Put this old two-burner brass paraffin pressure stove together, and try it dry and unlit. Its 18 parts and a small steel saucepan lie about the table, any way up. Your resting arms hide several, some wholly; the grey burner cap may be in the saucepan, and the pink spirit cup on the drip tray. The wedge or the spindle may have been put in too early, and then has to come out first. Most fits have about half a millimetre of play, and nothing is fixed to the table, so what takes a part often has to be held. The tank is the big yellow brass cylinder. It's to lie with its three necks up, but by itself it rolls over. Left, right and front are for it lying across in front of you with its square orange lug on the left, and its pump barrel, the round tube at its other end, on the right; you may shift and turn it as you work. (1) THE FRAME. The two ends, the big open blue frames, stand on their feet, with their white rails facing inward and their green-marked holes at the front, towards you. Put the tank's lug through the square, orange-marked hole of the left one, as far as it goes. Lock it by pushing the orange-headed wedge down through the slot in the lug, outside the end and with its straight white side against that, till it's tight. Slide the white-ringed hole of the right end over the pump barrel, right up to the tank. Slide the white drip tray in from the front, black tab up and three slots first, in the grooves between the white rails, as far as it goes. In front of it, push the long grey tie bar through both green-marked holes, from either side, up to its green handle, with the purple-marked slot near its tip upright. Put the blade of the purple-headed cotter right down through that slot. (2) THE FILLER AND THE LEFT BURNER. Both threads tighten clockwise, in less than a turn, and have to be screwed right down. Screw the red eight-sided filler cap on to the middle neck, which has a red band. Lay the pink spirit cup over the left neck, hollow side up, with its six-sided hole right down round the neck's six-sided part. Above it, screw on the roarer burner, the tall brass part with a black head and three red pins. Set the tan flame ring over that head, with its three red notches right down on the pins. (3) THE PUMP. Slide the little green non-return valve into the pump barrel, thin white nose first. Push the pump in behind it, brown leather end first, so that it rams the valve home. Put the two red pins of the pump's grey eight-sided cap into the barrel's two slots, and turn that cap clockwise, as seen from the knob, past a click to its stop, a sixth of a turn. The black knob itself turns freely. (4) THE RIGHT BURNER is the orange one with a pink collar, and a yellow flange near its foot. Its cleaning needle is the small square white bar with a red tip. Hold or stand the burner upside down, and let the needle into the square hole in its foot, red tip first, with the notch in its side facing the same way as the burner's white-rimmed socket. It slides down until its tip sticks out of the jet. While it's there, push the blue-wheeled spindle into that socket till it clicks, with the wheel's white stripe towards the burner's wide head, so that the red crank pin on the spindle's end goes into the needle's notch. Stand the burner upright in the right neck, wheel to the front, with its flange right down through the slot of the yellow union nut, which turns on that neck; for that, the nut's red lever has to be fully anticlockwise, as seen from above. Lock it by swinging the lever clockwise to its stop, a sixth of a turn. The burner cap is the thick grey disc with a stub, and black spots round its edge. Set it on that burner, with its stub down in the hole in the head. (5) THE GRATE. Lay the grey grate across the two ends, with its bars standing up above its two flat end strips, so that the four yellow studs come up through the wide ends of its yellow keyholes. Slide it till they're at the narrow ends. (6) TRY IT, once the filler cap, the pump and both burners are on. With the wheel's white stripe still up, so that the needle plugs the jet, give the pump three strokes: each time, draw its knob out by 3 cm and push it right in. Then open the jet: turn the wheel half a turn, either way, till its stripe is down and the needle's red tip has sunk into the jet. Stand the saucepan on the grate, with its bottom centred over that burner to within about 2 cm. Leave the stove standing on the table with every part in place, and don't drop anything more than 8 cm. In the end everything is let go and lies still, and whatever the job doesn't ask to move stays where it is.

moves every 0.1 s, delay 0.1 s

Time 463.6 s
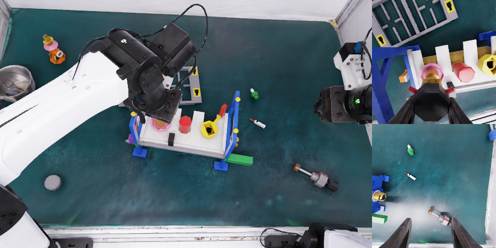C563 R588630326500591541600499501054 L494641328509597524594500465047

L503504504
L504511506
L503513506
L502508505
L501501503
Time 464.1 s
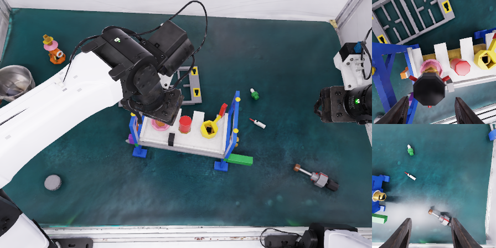C563 R588630326500591541600499501054 L494640327510596525593500464057

L499484498
L497469494
L495476493
L493490493498498502500
L492503494497498503500
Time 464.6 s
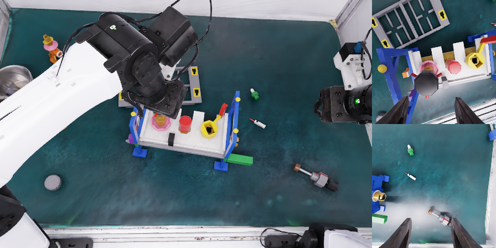C563 R588630326500591541600499501054 L496632328512596527593499463057

L493503495498498503500
L495503497498498502500
L495503498499498502500
L496502499
L497502499
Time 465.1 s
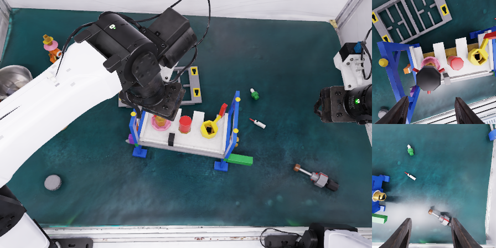C563 R588630326500591541600499501054 L495632326510596525593499464057

L498502500
L498501500
hold
hold
hold
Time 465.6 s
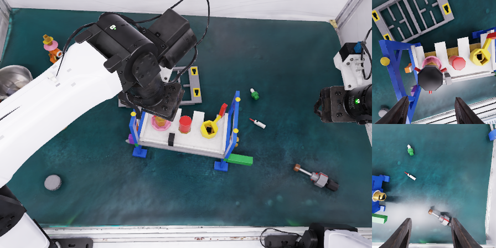C563 R588630326500591541600499501054 L494633326509596525594500465057

hold
R492508499499492502500
R484515499499484504500
R476521498499477506483
R472523498500473507483
R470520499502471508485
R469518499504470509494
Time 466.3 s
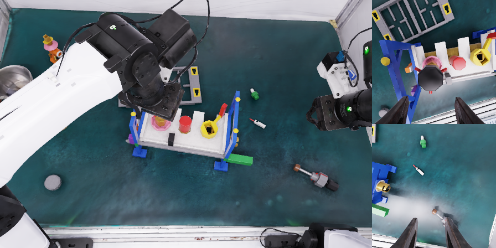C563 R583636324489593536598504520037 L494633326509596525594500465057

R468517498506470510500
R467516497507470511500
R467515496508470511500
R467513496509470512500
R468511494511471512500
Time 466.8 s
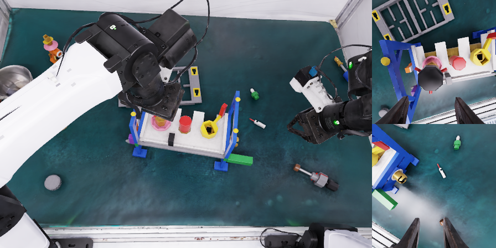C563 R573645323468590531586513550033 L494633326509596525594500465057

R468511493512471513500
R468511491512471514500
R468509490514471514500
R469508489515472515500
R469508488515473515500
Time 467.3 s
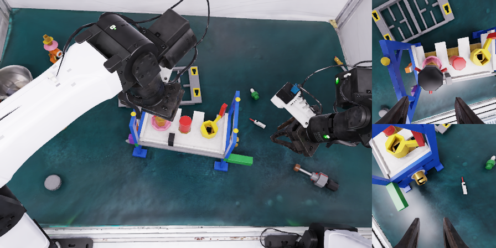C563 R564652319448581525563517575033 L494633326509596525594500465057

R470506487516474516500
R471506486517475517500
R471507483518475518500
R473507483518477517500
R479503487514482514500
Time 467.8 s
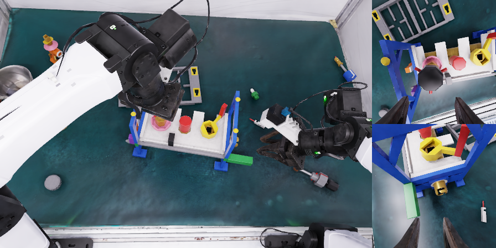C563 R555657314430568520538512592033 L494633326509596525594500465057

R483502490512486512500
R485503491510489511500
R487506489507491510500
R488506490505492509500
R489504491505493508500
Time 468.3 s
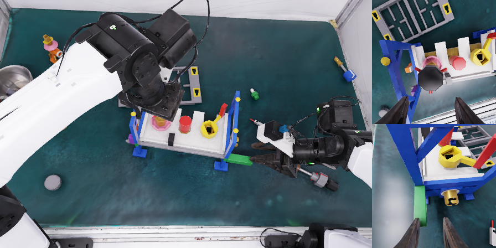C563 R551660311421559518524503597033 L494633326509596525594500465057

R491506490504493507500
R492508489503493506500
R493511488502494505500
R495511488500496503500
R497511489498497501500
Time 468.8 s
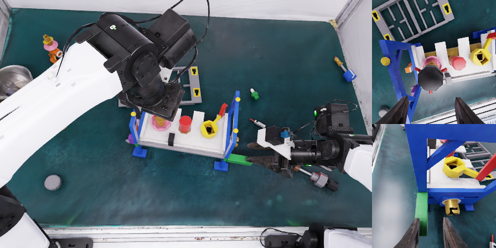C563 R549660311415550518518497598032 L494633326509596525594500465057

R499511490497498499500
R499511490496498499500
R499511490496499498500
R500511490496499498500
R500511490496499498500
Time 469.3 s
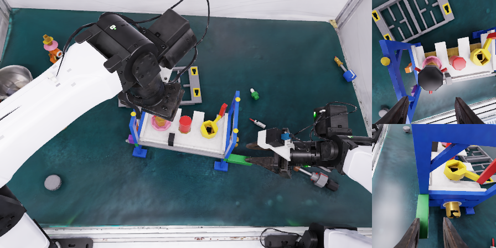C563 R548660311414548517517495598032 L494633326509596525594500465057

R500510491496499498500
R501510492495500497500
R501510494495500497500
R502510494495500496500
R502510494496500496500
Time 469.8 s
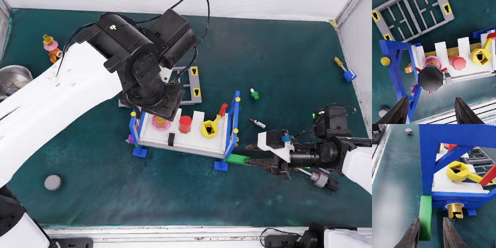C563 R548660310413546516516496599032 L494633326509596525594500465057

R502510494496501496500
R502510495496501496500
R502510495496501496500
R503510495496501496500
R503510495495501496500
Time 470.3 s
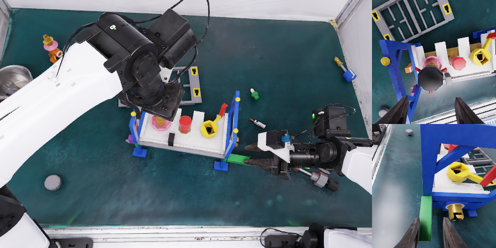C563 R547660310413546516516495599032 L494633326509596525594500465057

R503510495495501496500
R503510495495501496500
R497512495495501496500
R492515495495500496500
R489516496496501496500
R493516497496501495500
R496518499496503494500
R495507506499503497500
